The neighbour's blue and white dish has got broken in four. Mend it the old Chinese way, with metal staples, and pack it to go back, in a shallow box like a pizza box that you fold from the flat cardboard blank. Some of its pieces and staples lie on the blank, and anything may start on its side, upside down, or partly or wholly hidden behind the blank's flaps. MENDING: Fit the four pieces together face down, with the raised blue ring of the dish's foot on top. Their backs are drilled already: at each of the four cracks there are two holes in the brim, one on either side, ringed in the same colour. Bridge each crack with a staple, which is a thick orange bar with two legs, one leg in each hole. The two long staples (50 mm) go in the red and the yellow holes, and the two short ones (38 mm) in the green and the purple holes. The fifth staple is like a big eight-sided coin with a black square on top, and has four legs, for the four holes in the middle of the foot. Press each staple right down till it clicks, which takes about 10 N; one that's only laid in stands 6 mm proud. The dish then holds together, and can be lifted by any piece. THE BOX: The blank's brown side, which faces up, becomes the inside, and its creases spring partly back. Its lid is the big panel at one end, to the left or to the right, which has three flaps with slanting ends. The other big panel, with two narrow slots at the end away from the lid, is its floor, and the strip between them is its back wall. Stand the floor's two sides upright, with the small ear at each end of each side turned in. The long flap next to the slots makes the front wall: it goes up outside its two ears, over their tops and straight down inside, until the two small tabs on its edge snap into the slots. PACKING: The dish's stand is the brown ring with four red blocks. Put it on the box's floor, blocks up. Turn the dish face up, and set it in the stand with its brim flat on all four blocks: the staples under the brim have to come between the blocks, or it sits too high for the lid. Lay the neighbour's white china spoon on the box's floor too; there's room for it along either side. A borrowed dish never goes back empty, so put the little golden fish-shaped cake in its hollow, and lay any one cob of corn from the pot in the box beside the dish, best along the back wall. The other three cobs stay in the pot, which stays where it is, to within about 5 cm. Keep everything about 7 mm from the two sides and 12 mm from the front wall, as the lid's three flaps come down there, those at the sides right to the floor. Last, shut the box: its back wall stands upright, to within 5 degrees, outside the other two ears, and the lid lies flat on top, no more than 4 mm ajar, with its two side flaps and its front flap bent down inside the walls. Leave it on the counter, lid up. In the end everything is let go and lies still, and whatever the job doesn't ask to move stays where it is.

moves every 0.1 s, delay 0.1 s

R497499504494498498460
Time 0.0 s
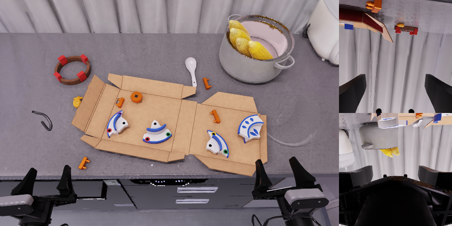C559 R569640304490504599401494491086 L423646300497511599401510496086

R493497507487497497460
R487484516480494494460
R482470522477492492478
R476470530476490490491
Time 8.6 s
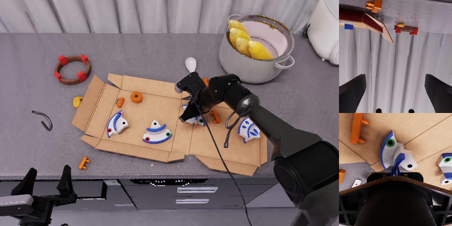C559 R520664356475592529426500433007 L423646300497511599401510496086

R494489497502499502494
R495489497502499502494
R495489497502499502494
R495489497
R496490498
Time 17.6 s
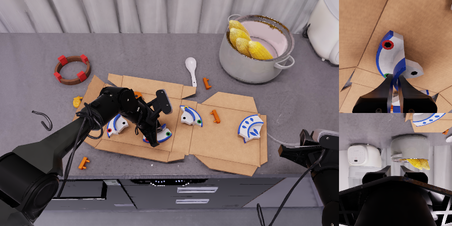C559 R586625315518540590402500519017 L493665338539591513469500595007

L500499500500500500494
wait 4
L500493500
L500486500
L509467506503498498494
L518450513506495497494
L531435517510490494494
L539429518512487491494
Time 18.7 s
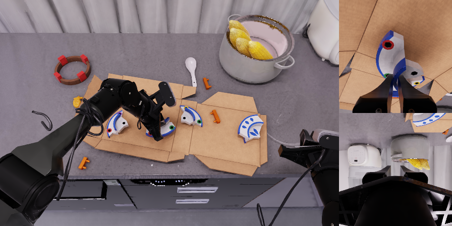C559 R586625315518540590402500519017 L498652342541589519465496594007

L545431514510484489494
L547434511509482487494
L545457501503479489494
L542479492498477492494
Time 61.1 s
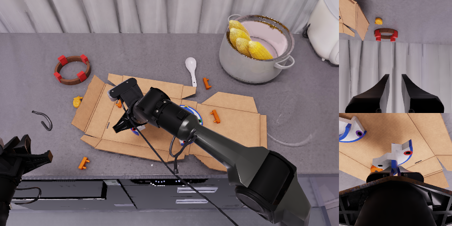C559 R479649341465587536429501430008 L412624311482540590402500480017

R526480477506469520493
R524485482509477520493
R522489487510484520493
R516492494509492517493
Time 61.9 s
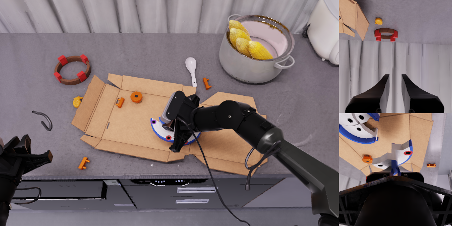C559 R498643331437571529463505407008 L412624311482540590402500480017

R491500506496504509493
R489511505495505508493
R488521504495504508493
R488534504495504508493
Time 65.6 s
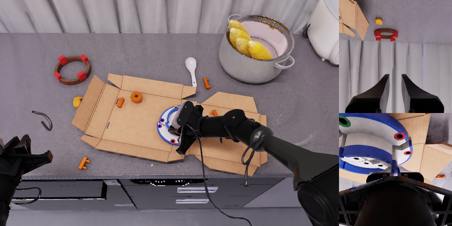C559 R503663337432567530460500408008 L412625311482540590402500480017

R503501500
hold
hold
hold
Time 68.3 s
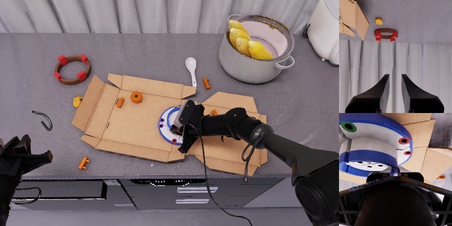C559 R504664338431567528461499408008 L412625311482540590402500480017

R501500502
R501500502
R501500502
R501500502
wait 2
R501500501500500500514 L500468504506501502540
R501500501500500500510 L501436507512502505540
R501499500499500500507 L503412511515505510531
R501496499 L505406512514507515511
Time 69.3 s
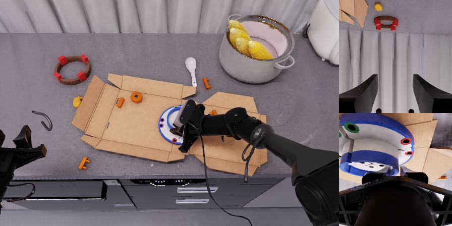C559 R504664339432567529460500408018 L413607313482528594402498482059

R505486497 L507412515508509525500
R508477495 L511418517503511531500
R526468495500507499500 L514449523493515539500
R544463497500515498500 L515477528485517546500
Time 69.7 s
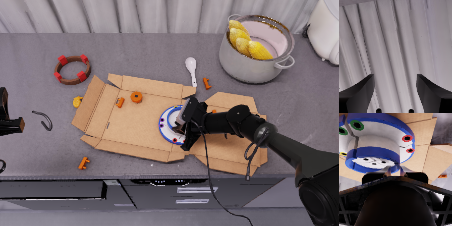C559 R506660339433568530459500409018 L415581317486517597404473491061

R562463496500524498500 L519516532476521546500
R573469494499529498500 L520542532472523544500
R578474490500533498500 L522563526469526539500
R580475488502535499500 L523572521469527535500
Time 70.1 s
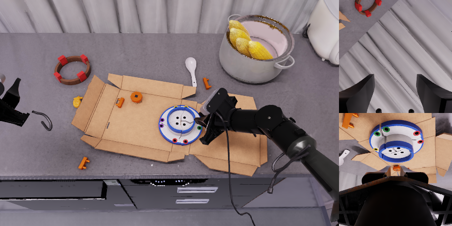C559 R526646339443567547438502422018 L420586328494538592431431524061

R580477485504537500500 L523577513469529530500
R581477484507540501500 L522579505469529526500
R581478481510542502500 L521583496468530521500
R581478478512543503500 L520585490467529517500
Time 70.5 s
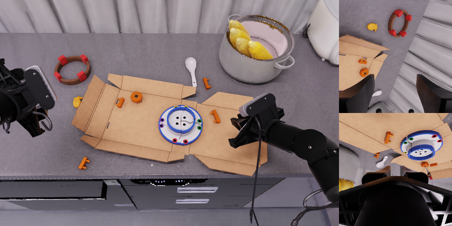C559 R550637331464565568413503451018 L426611335502568573471430566061

R580477474516543503500 L519585480467529513500
R578476470519543504500 L519585473466528510500
R567478473519538503500 L517582463466526506500
R557479477519533502500 L516578456465524504500
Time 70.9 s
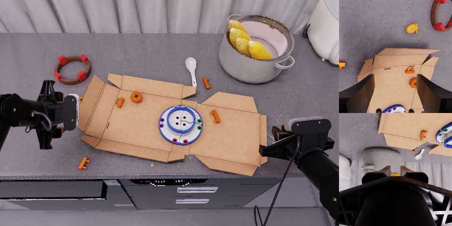C559 R576629317501551586400501500018 L431642331507592539510460591061

R537484490514521500500 L513567451467519501500
R523489501509512498500 L511558448469515500500
R514492508506505497500 L508544451474510498500
R511492511505503496500 L507534454477507498500
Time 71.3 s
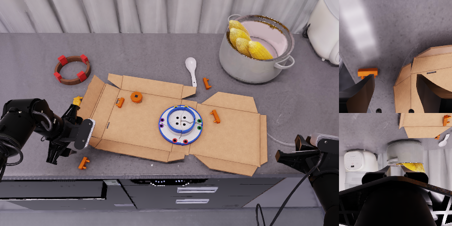C559 R583627312514544589401497517018 L433660323509599515527484595061

R509492511505502496500 L506520462482504497500
R509492512505502496500 L505512467486502497500
R508493511504502496500 L505506471488501497500
R507494508503501496500 L505503472489501497500
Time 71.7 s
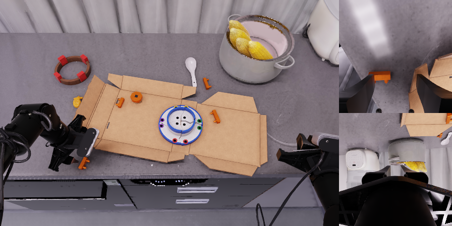C559 R585626313516543589402498519018 L433666319509599505532492595061

R504494505503501498500 L505502473490500497500
R501495503 L505501473490500498500
R500497502 L505501473490500498500
L504501474490500497500
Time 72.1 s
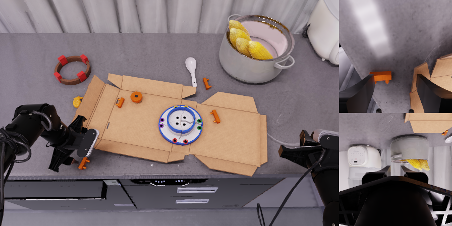C559 R586625315518540590402500519018 L433666318509599504532493594061

L503500477491500498500
L502498482494500498500
L501498488496500499500
L500498494
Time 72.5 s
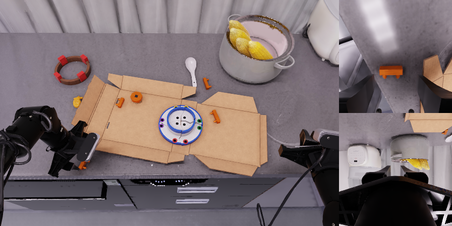C559 R586625315518540590402500519018 L435667313511599497532499595061

L499499498
L499500499
hold
hold
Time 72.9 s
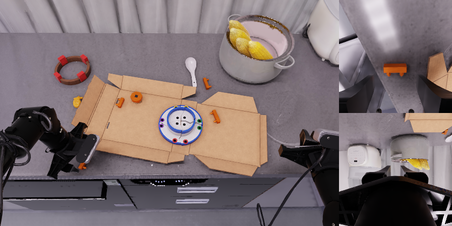C559 R586625315518540590402500519018 L435667312512599496532500595061

L500505501
L500509501
L500509501
L500511503
L500511503
L500513503
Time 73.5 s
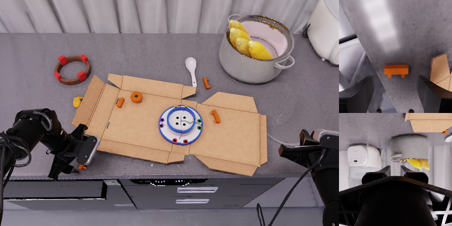C559 R586625315518540590402500519018 L435668311512599496533500595061

L500514503
L500513503
L501512503
L501511503
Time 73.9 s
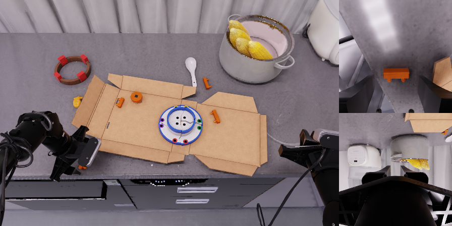C559 R586625315518540590402500519018 L435671311512599496533500595061

L500509503
L500507502
L500506502
L500505502
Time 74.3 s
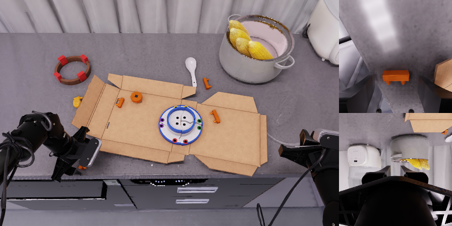C559 R586625315518540590402500519018 L435672312512599496532500595061

L500505502
L500505502
L500504502
L500503501
hold
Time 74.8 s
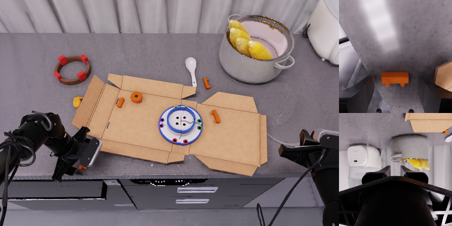C559 R586625315518540590402500519018 L435673312512599496532500595061

hold
hold
hold
L500499500500499500460
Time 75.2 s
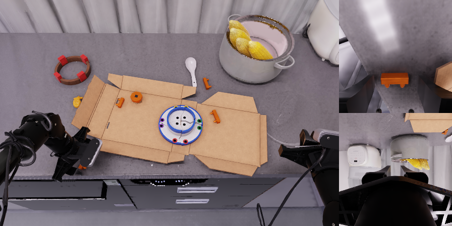C559 R586625315518540590402500519018 L435673312512599496532500595061

L500500500500499500460
L500500500500500500460
L500500500500500500464
L500500500500500500464
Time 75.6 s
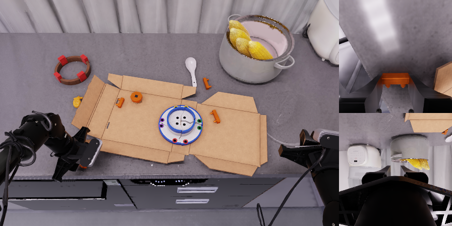C559 R586625315518540590402500519018 L435673312512599496532500595037

L500500500500500500464
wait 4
L500493500
L500486500
L501470498505495500490
L503456495510491500490
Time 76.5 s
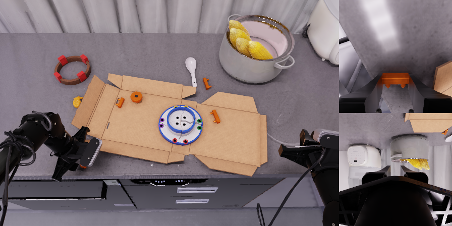C559 R586625315518540590402500519018 L435672312512599496532500595037

L508447497515478498490
L513445499517467496490
L519447513515457492490
L523449526513451489490
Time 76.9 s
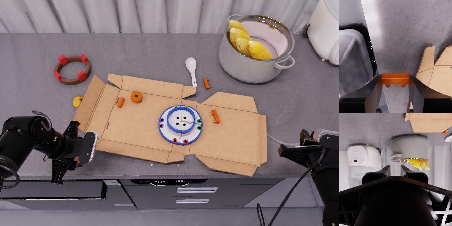C559 R586625315518540590402500519018 L438658311513598513507486599037

L530459542508448486490
L535468552505447484490
L540486561500451485490
L544499567498454486490
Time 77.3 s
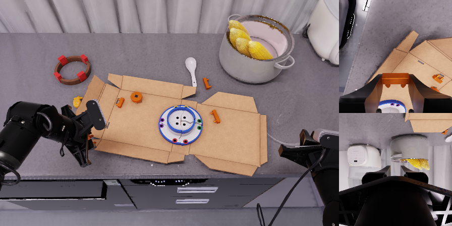C559 R586625315518540590402500519018 L449647324513596524445487583037

L542511565497462490490
L539517560498469492490
L530519549499479495490
L523517540501486497490
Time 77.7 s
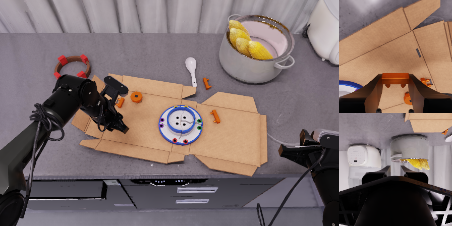C559 R586625315518540590402500519018 L460655340512598518419498559037

L515512528502492499490
L511507520503495500490
L507504515503497501490
L505502513503499501490
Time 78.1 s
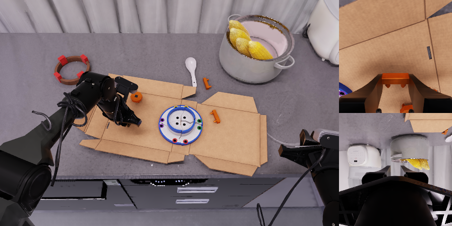C559 R586625315518540590402500519018 L464666346509599512414502550037

L503502510502500502490
L501502507501501502490
L501496506503501501490
L501489506505501500490
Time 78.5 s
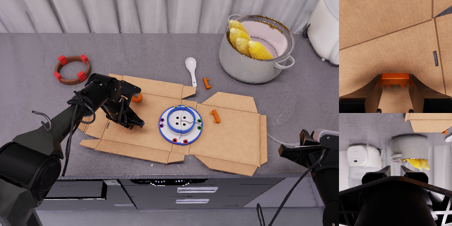C559 R586625315518540590402500519018 L464672347507599507413503549037

L501485507506501500490
L501485506506501500490
L501485506506501500490
L501485506506501500490
L501486506505500500490
L501486505505500499490
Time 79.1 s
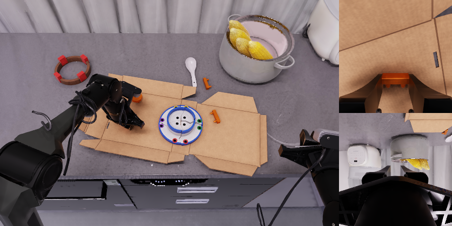C559 R586625315518540590402500519018 L464673347506600507413502550037

L501489504504500499490
L501493502
L501498502
hold
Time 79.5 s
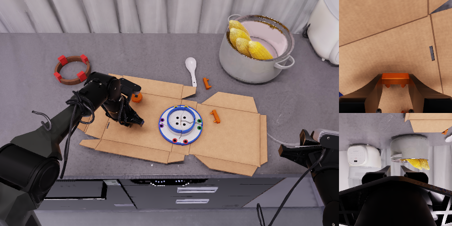C559 R586625315518540590402500519018 L464669347507599511413500550037

hold
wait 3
L500503500
L500506500
L500508500
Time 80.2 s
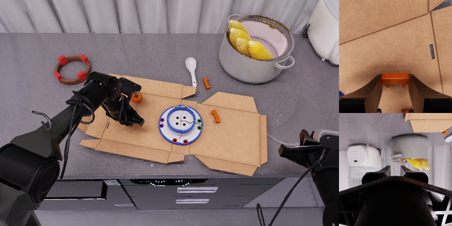C559 R586625315518540590402500519018 L465669348507599512413500550037

L500511499
L499512498
L499512497
L498511497
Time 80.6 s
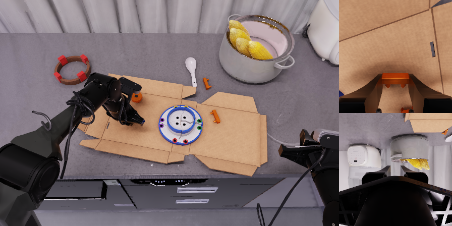C559 R586625315518540590402500519018 L465670349508599513413500550037

L499511497
L499510497
L498510497
L498510496
L498509496
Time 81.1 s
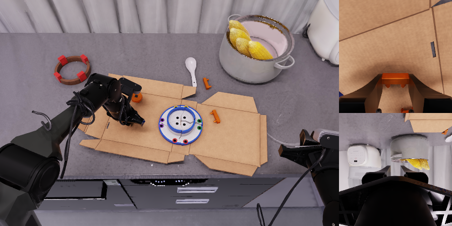C559 R586625315518540590402500519018 L465670349508599514413500550037

L499508497
L499505498
L500502499
hold
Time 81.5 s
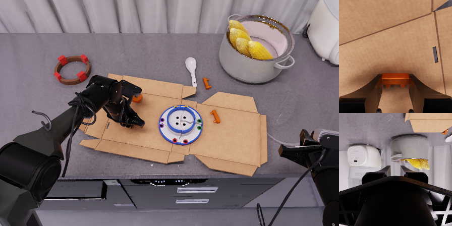C559 R586625315518540590402500519018 L465673348507599512413500550037

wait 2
L500500500500500500514
L500500500500500500510
L500500500500500500508
hold
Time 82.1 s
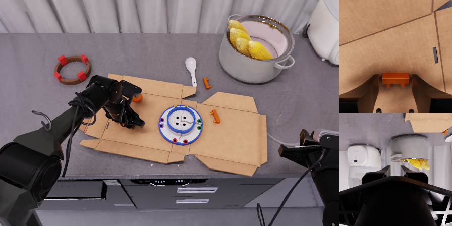C559 R586625315518540590402500519018 L465673348507599512413500550047

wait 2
L500497500
L500495500
L499484500
L499473500501499500500
L492467516512495499500
L484465531523492498500
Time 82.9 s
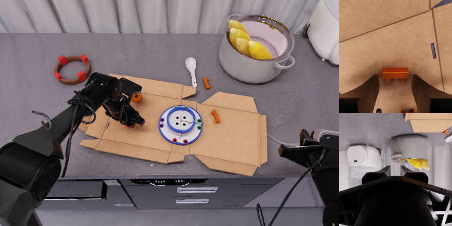C559 R586625315518540590402500519018 L465670349507599512413500550047

L479466541534490496500
L475470544538489495500
L478472536539492493500
L483471530539496491500
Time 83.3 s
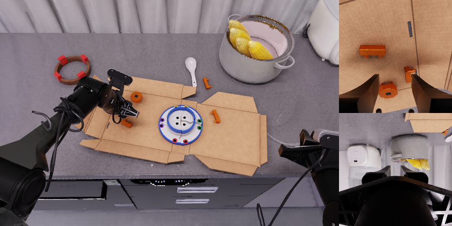C559 R586625315518540590402500519018 L459663358506591542409488540047

L492470518537501488500
L499470510535505486500
L508477494530509484500
L515483483527512483500
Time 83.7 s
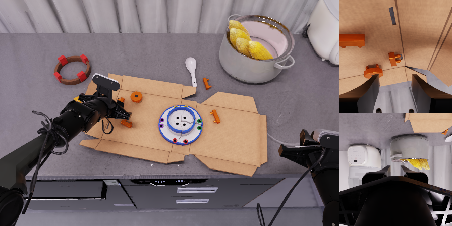C559 R586625315518540590402500519018 L455659360516568571408485535047

L519492473520513482500
L522498468514514481500
L521502472508512484500
L517504478505509487500
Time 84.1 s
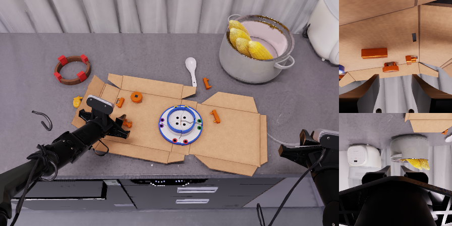C559 R586625315518540590402500519018 L459662350532557576411492544047

L512499489504506491500
L509494497504504493500
L507490503504502494500
L506488505505501494500
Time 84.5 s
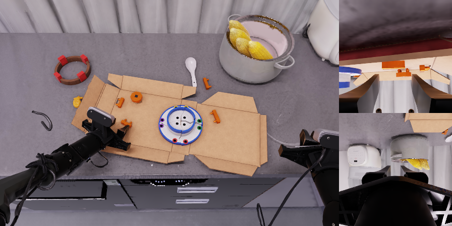C559 R586625315518540590402500519018 L461666344540555573413498549047

L505489505505501495500
L505489505504501495500
L504489506504501495500
L504490506504500496500
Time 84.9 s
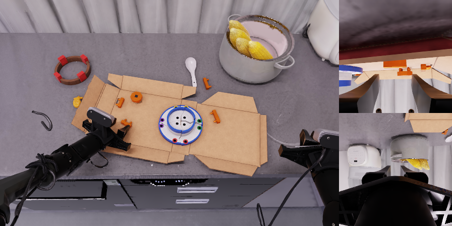C559 R586625315518540590402500519018 L462665344541553574413499550047

L503492504503500497500
L502495503
L501498502
L501498502
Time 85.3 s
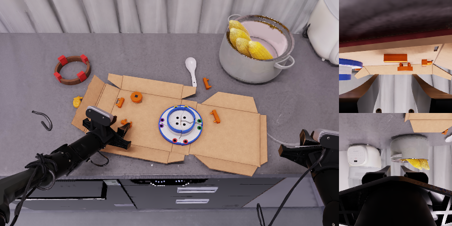C559 R586625315518540590402500519018 L462663345543551575413500550047

hold
hold
hold
hold
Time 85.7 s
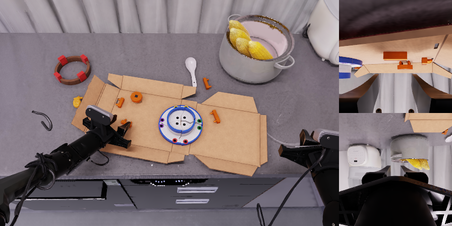C559 R586625315518540590402500519018 L463663345543550575413500549047

hold
L502507502500500501516
L504512503500500500516
L504511503500500500508
L506510503
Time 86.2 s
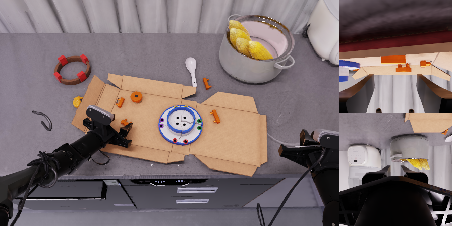C559 R586625315518540590402500519018 L462665346542550576412500548062

L506509502
L506509502
L506508503
L506506502
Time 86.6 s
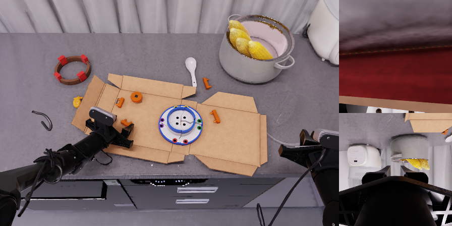C559 R586625315518540590402500519018 L463669347541551575412500548062

L505505502
L505505501
L505504500
L504501500
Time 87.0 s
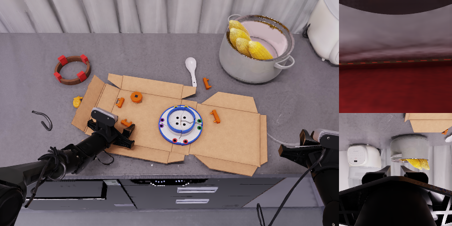C559 R586625315518540590402500519018 L463671348541551575412500548062

L504499499
L504499498
L504499498
L504499499
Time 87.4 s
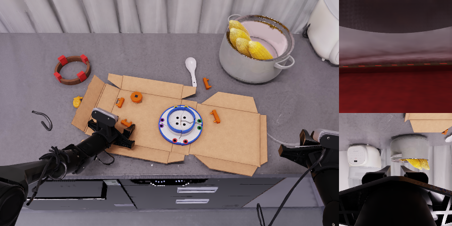C559 R586625315518540590402500519018 L464671348541551575412500548062

L503499499
L502500499
hold
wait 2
L500500499500500500460
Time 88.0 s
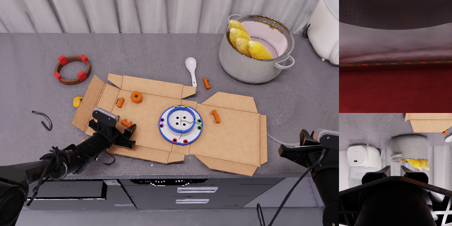C559 R586625315518540590402500519018 L464671348542550575413500549062

L500500499500500500460
L500500499500500500460
L500501499500500500464
L500500499500500500464
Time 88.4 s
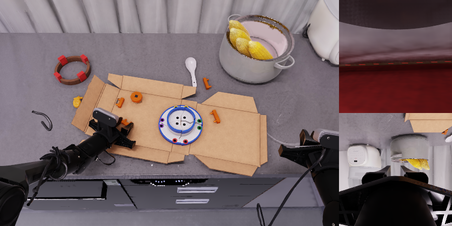C559 R586625315518540590402500519018 L465671348542550575413500549037

L500500500500500500464
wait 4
L499493500
L499486500
L496469512499494496490
L493453525499487491490
